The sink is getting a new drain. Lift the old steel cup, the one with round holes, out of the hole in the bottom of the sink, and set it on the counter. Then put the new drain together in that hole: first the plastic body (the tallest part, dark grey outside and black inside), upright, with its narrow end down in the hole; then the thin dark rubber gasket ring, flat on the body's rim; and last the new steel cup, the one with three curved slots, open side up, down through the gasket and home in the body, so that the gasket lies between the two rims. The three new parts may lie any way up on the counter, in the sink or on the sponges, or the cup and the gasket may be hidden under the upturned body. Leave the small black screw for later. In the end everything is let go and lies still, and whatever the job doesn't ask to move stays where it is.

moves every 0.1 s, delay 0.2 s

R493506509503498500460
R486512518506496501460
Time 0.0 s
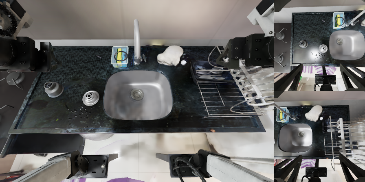C562 R575560306501587549600500499094 L432568304494588547600506501094

R471529521506492502465
R460537521506489503485
R453542520507486504492
R453541521508486505500
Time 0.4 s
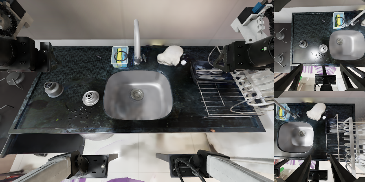C562 R570570310497588547600501505044 L432568304494588547600506501094

R453542523508485506500
R451541524508484508500
R449542525508484509500
R447546525507483509500
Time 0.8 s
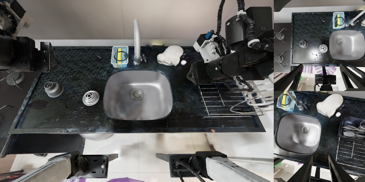C562 R556588313487589544598503521040 L432568304494588547600506501094

R447551525505483509500
R446552524504483509500
R447551523504483509500
R446551522504482509500
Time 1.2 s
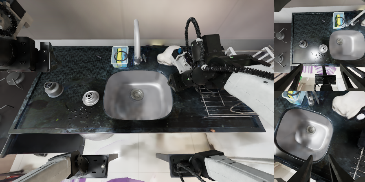C562 R542607318476588541593508536040 L432568304494588547600506501094

R446552520504482509500
R445552518504482509500
R445553516503482509500
R445553515502482509500
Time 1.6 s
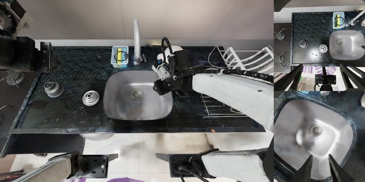C562 R528627323467588534586513550040 L432568304494588547600506501094

R446553514501483509500
R444549517502483509500
R444541522504484509500
R446538522504485509500
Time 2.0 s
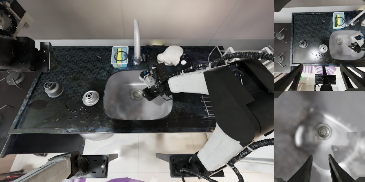C562 R514650324460589523577519561040 L432568304494588547600506501094

R460533515502488508500
R472530507500491506500
R483517502500493505500
R486506501501495505500
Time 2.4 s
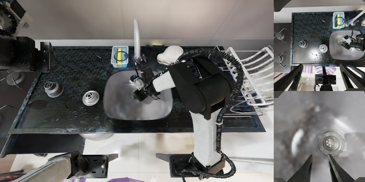C562 R502664329455587519569521569040 L432568304494588547600506501094

R486499501501495505500
R487497501501496505500
R488498500500496505500
R488499499500496504500
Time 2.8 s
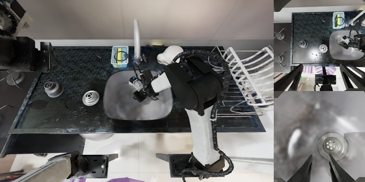C562 R501668330454587518568521570040 L432568304494588547600506501094

R490499499500496504500
R493501499500497502500
R498502498
R500502499
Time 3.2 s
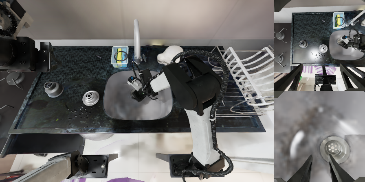C562 R499667330451585517565523572040 L432568304494588547600506501094

hold
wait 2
R498507504500501500500
R496514508501501501500
R496518508
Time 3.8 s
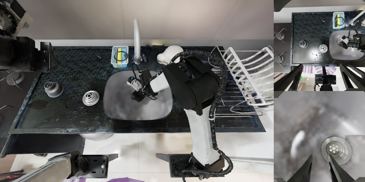C562 R498667330450585517564523573040 L432568304494588547600506501094

R497518504
R498515501
R497514501500501500500
R498509501
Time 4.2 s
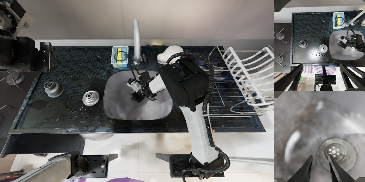C562 R498673331450585516564524573040 L432568304494588547600506501094

R498504502
hold
R500499502
R500499502
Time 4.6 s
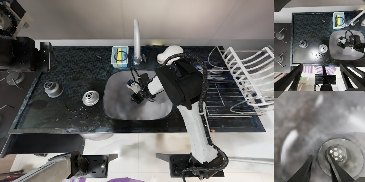C562 R497677331450585516564524573040 L432568304494588547600506501094

hold
hold
R500499501500502500495 L500500500500500500495
R500499501500501500495 L500500500500500500495
R501500500500501500492 L500500500500500500492
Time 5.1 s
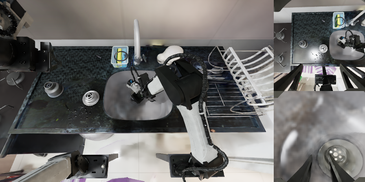C562 R497676331450585516564524573039 L432568304494588547600506501093

R501500500500501499492 L500500500500500500492
R501500500500500499492 L500500500500500500492
R501500500500500499492 L500500500500500500492
R501500500500500499492 L500500500500500500492
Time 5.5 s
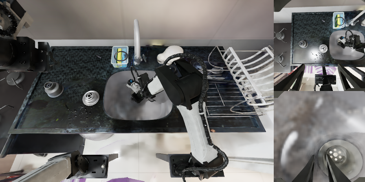C562 R497676331450585517564524573029 L432568304494588547600506501083

R501500499500500500492 L500500500500500500492
R500500498499500500492 L500500500500500500495
R500500498499500500492
R500500498499500500495
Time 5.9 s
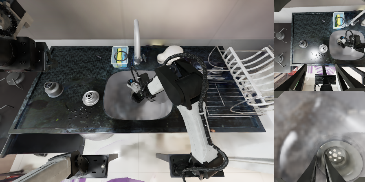C562 R497676332450585518565523573019 L432568304494588547600506501072

R500500498499500500495
R500500498499500500506
R504489499498503499500 L489509510501503501500
R508478499497507497500 L478517520503505502500
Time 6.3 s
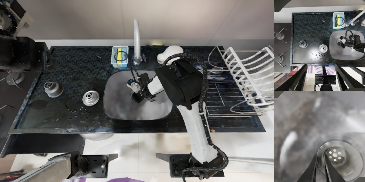C562 R497676332450585518565523573019 L432568304494588547600506501071

R520465492497513495500 L463536526500505502500
R531453485497518492500 L455549529498504501500
R543447477497522490500 L452555529498504501500
R547445479499524489500 L452556528499505501500
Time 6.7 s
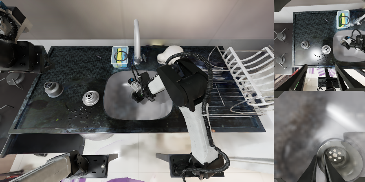C562 R498674331451585518568524570019 L426573307492588546600508501071

R550446479500525489500 L453554527500505501500
R552448478500526488500 L452553527501505501500
R553451476500528488500 L452554526500504500500
R556453475501530488500 L452555525500504499500
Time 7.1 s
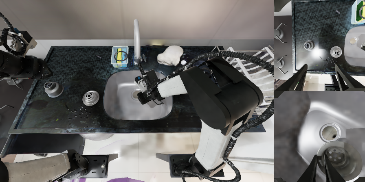C562 R510655321463590524583520553019 L408595314492592538600508502071

R558455473501531489500 L455552524500503499500
R559457472501532490500 L458548523500502499500
R562463472502532492500 L473539517501502498500
R565468470502531494500 L485530512501503498500
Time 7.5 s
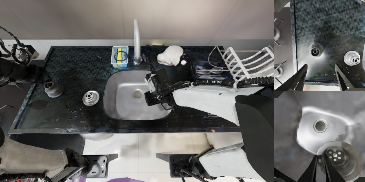C562 R522638312475591534594514531019 L393614320493594533600507502071

R570479470502530496500 L493512509503503499500
R573486471502529498500 L498504506503502499500
R568494478503527499500 L500502503502502498500
R561499485504524499500 L501503501501502498500
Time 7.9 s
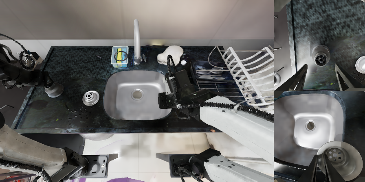C562 R538626304485589543599514505019 L387624322494595532600506501071

R541509490503517499500 L502503500501502497500
R527517493501511498500 L502503500501501497500
R514521493500506498500 L502503500
R509519497501504498500 L501503500
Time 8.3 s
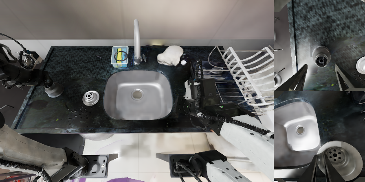C562 R555626297495589546597515482019 L387623323494594533600507500071

R508512502502503498500 L501503500
R507505505503503498500 L501502499
R507499507504503498500
R507498507505503498500
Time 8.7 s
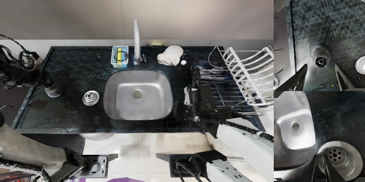C562 R556633294496591542597514480019 L387624323496594534600505500071

R507499505504503498500
R507499505504503498500
R507499504503503498500
R507499503502502498500
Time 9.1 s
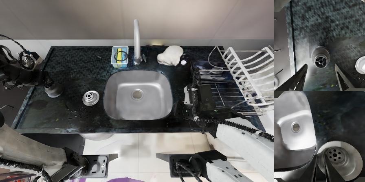C562 R556632295495590544597515480019 L387624323496594534600504500071

R505499502502501498500
R503499501
hold
hold
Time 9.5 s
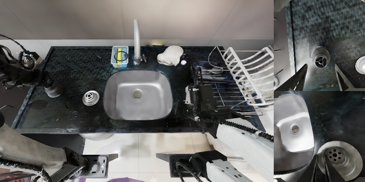C562 R557633295497589545597514478019 L387624323496594534600504500071

hold
hold
hold
hold
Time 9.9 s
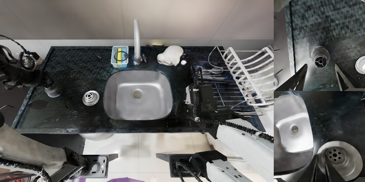C562 R558632296498589546597513478019 L388625323496594534600504500071

hold
L499506502500500501500
L499513505500501502500
L499517505
L499519504
L500521502
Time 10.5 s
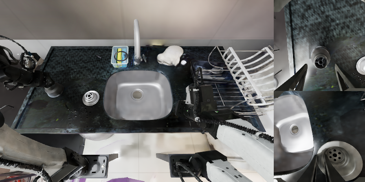C562 R558632296498589546597513478019 L388626323496594534600504500071

L502523501497501500500
L501518501
L500512503
L500507502
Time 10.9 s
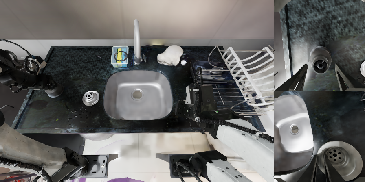C562 R558632296498589546597513478019 L388631323496594534600504500071

L500506502
L500506501
L501506501
L500505501
L500504500
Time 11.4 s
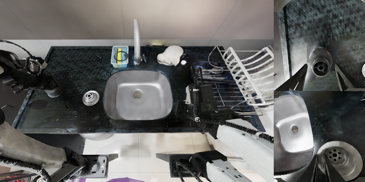C562 R558632296498589546597513478019 L388632323496594533600504500071

L500502501
hold
hold
hold
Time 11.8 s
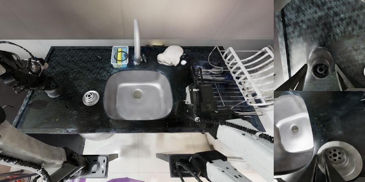C562 R558632296498589546597513478019 L388633323496595532600504499071

hold
R500500500500500500517 L499499501501500501495
R500500500500500500517 L499499501501500501495
R500500500500500500511 L500499500501500500492
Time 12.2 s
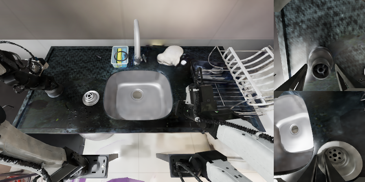C562 R558632296498589546597513478022 L388633323496595532600505499070

L501499499500500500492
L501500499500500500492
L501500499500500500492
L501500499500500500492
